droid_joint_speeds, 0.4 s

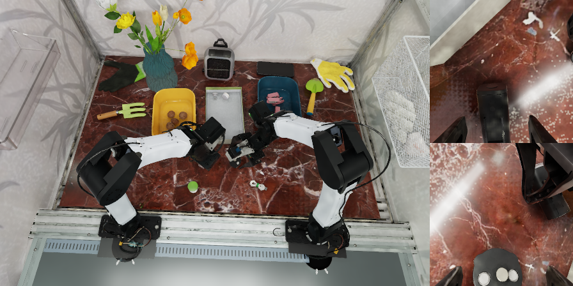R joints 32 108 63 -38 -39 -94, 248 -44 34, -22 59 -78, 83 53 17, 75. L joints -46 98 57 -34 -2 -8, 246 65 28, 21 -16 -96, -60 -80 0, 55. Camera -130 27 891, 45 1 -89, 3 -100 1

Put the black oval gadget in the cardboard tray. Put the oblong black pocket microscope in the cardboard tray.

[-0.01, 0.01, -0.01, 0.01, -0.02, 0.00, 0.17, 0.00, 0.00, 0.00, 0.00, 0.00, 0.00, 0.40]
